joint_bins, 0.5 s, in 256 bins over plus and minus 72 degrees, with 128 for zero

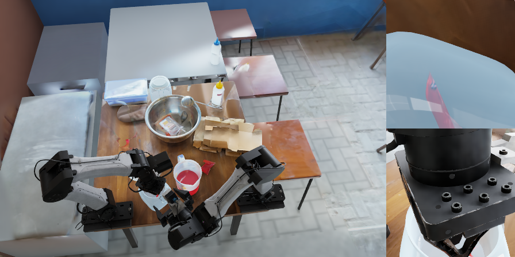R joints 117 102 54 -12 70 58, -14 71 130, 77 57 -30, 60 -80 1, 95. L joints -72 71 41 -54 5 -43, 47 110 68, -5 -14 -99, -50 -85 14, 17. Camera -376 18 1111, 56 -7 -83, -12 -99 0

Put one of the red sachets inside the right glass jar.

128 128 128 128 128 128 254 128 127 128 128 127 128 44
